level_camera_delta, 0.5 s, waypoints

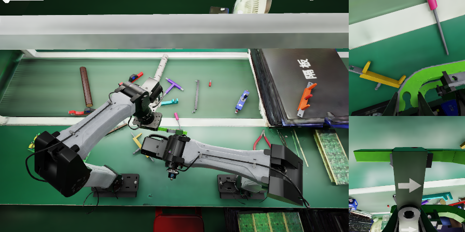R 3 654 150, 7 90 42, -99 -1 17, 26. L -98 643 211, 15 98 -12, 95 -17 -25, 25. Camera 773, -1 92 38, 100 2 0

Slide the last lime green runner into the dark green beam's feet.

R500500500500500500474 L506502502500500500475
